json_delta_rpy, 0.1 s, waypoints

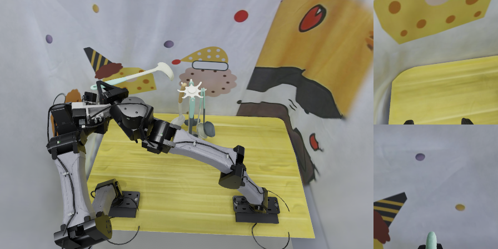R 220 262 515, 72 68 16, 9 -32 95, 8. L 258 336 306, 82 -14 -55, -16 -99 1, 41. Camera -165 0 926, 54 1 -84, 4 -100 1

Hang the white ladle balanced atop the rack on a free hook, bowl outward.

{"right": {"position": {"x": 10.3, "y": -5.0, "z": 6.3}, "rotation": {"roll": 13.4, "pitch": 8.7, "yaw": 3.1}, "grip": 0.00}, "left": {"position": {"x": 1.7, "y": -19.4, "z": 31.1}, "rotation": {"roll": -0.2, "pitch": -17.0, "yaw": -8.1}, "grip": 0.43}}
